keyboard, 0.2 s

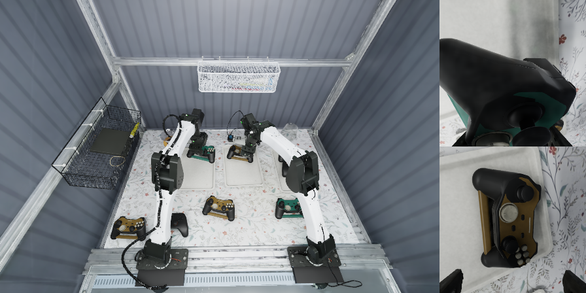R 143 753 618, -11 93 35, 23 -32 92, 90. L -95 743 601, 16 97 17, 24 -20 95, 64. Camera 867, 0 77 64, 100 0 0

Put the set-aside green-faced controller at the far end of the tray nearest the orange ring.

L> a14 f4 w18 i1 q5 l2 x41
